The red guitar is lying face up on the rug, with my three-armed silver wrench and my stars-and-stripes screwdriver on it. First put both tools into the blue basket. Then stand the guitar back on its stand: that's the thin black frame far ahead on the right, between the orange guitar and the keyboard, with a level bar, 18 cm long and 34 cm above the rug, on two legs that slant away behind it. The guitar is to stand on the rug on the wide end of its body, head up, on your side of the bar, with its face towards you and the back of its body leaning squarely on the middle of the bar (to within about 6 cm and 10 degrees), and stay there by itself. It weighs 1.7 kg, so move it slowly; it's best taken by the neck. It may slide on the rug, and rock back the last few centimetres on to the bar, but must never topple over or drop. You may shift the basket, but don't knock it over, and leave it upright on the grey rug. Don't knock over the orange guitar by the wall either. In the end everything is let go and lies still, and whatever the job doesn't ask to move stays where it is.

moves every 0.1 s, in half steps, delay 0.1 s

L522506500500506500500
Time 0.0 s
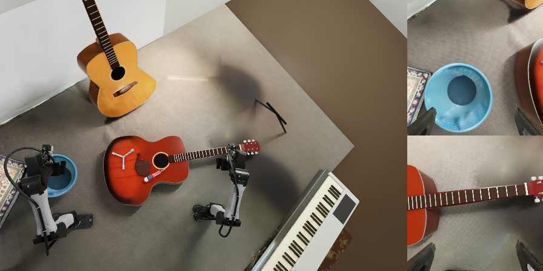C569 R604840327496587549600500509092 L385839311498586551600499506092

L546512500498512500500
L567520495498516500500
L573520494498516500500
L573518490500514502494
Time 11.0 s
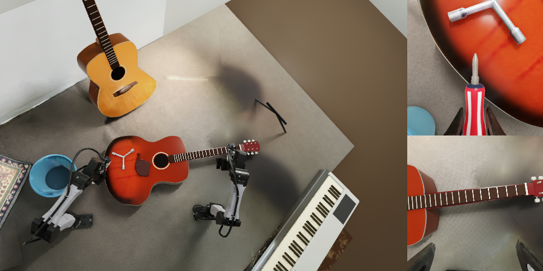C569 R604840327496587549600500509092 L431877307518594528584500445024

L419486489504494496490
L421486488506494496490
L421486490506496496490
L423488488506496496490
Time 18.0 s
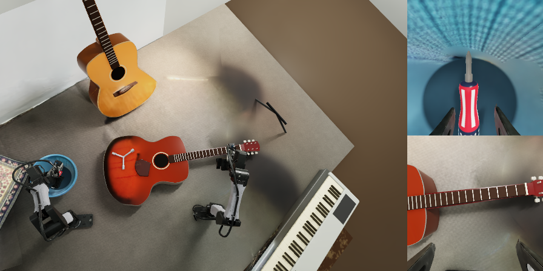C569 R604840327496587549600500509092 L372908302513593534596498471045

L494418506
L484394521511498509500
L482386523513500511500
L487390517511500509500
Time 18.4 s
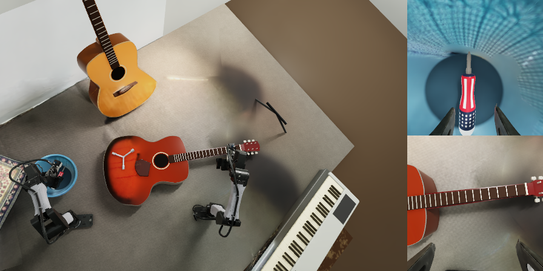C569 R604840327496587549600500509092 L373897301515594531596495471045

L489392515509500507500
L493392515509500507500
L506396521509502509500
L522400524509504509500
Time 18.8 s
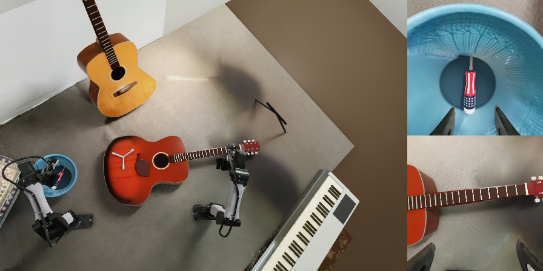C569 R604840327496587549600500509092 L373883302515594531595495470045

L546420526507508509500
L558436529507508507500
L568458528504506506500
L570468528504504506500
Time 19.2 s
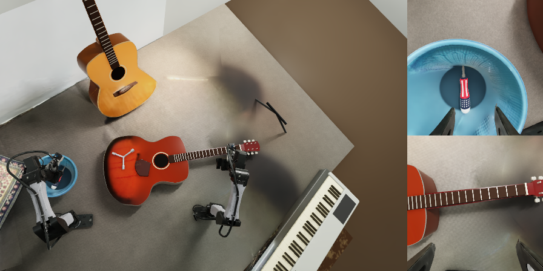C569 R604840327496587549600500509092 L383876307516594530592496462045

L570474528504504506500
L568474530506502506500
L568474534506502504500
L568476534506502504500
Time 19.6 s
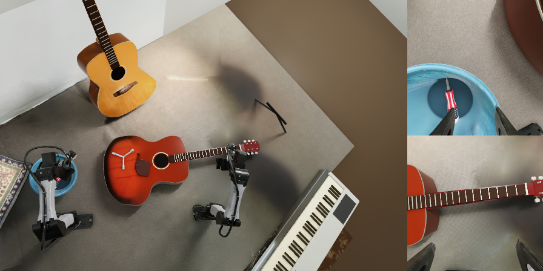C569 R604840327496587549600500509092 L397876310517595527589497454045

L567482538504504504500
L569486538502504504500
L569486538502504504500
L571484538504504504500
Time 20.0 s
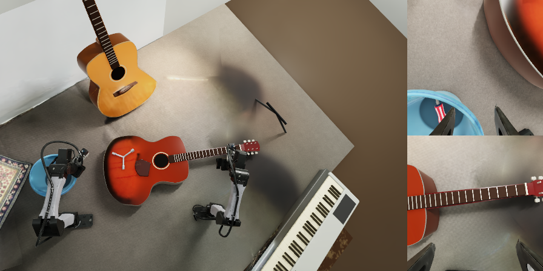C569 R604840327496587549600500509092 L410876315518596523585497448045

L571482538504504504500
L571482540504504504500
L573484540504504502500
L573484540504504502500
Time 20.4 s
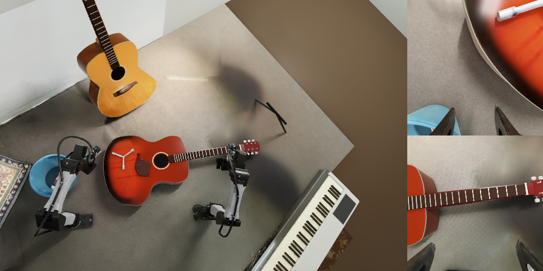C569 R604840327496587549600500509092 L425877320518596520581497441045

L575484538506506502500
L575484540506506502500
L575484538506506502496
L577484540504506502500
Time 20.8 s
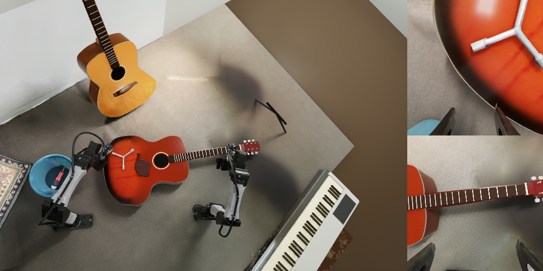C569 R604840327496587549600500509092 L437877324519596519577497436044

L577486536504508502500
L576488534502508504500
L548488522
L542486521504502502500
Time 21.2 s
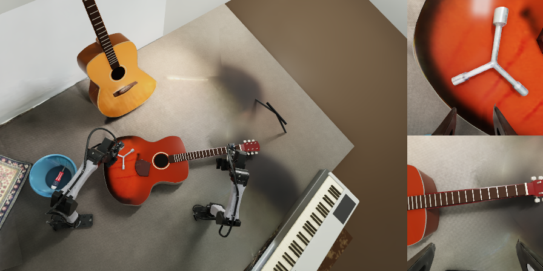C569 R604840327496587549600500509092 L450878329519597516572497431042

L540484521504502502500
L546484524504504502500
L535490517
L527490514504502502500
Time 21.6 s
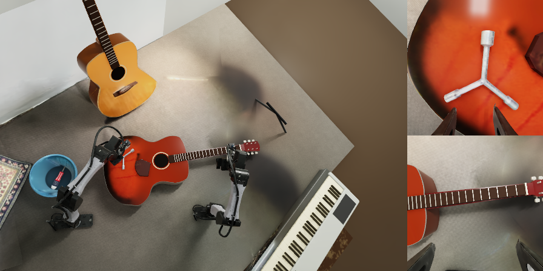C569 R604840327496587549600500509092 L455878332519597515570497429042

L523486514
L525484514
L523488512504502502500
L519488510
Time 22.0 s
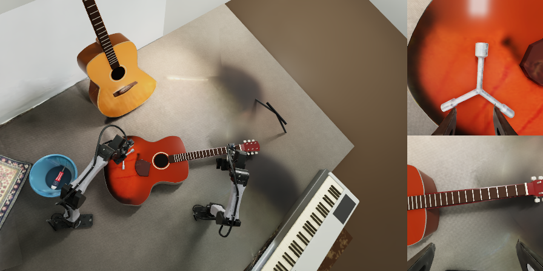C569 R604840327496587549600500509092 L459877333519597515569498428042

L519488510
L519488512504502500500
L515488509
L509488507
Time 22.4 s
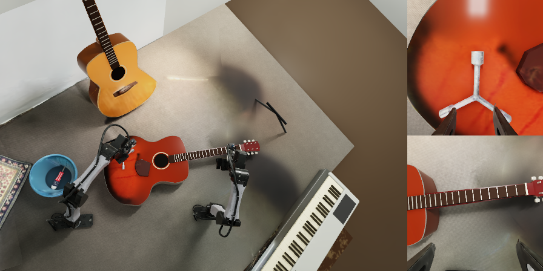C569 R604840327496587549600500509092 L461878334519597515568498427042

L508488505
L506488504
L506488504
L506488502
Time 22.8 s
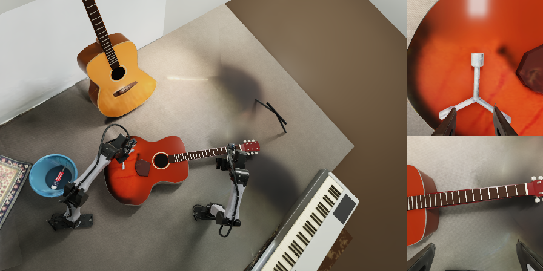C569 R604840327496587549600500509092 L462877334519597515568498427042

L504490502
L502496502
hold
hold
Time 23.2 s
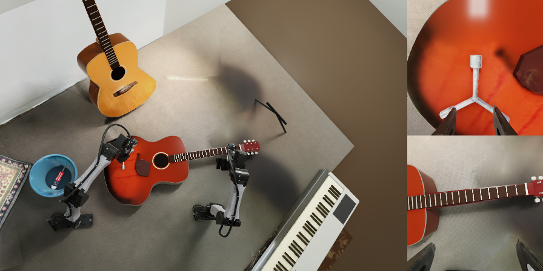C569 R604840327496587549600500509092 L462876335519597516568499427042

hold
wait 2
L502518500
L506534502
L506546500
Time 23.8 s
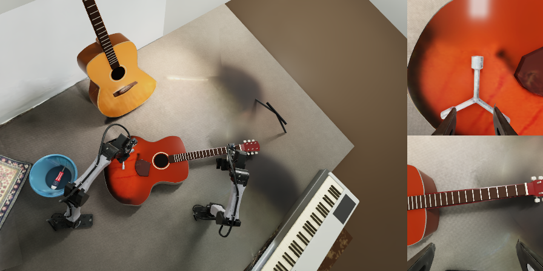C569 R604840327496587549600500509092 L463877336520596518568500427042

L500544494496502504500
L498542494496502504500
L498538496
L498538494
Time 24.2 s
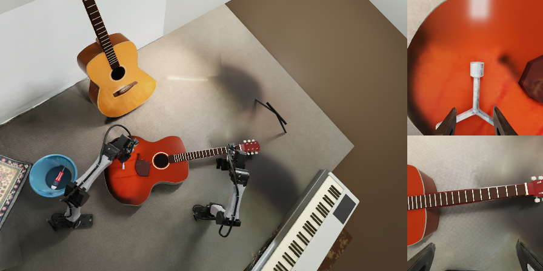C569 R604840327496587549600500509092 L464882336520596518568500427042

L498536494
L498536494
L498536494
L498536494
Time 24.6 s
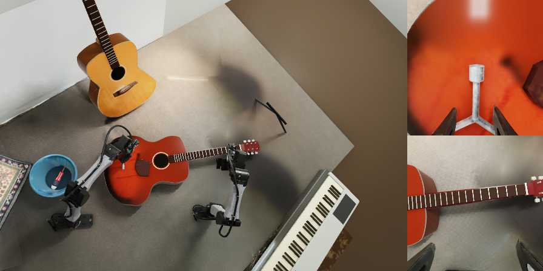C569 R604840327496587549600500509092 L464885336519596518568500426042

L496530494
L496524494
L494518494
L496518494
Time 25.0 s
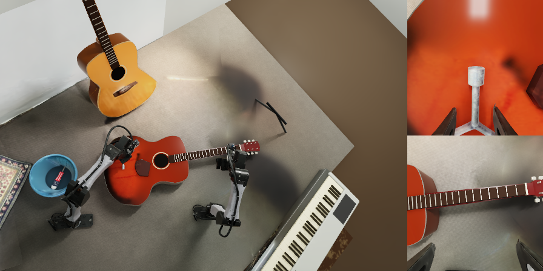C569 R604840327496587549600500509092 L464886336519597517568500426042

L496518494
L496518494
L496514494
L498508496
L498502498
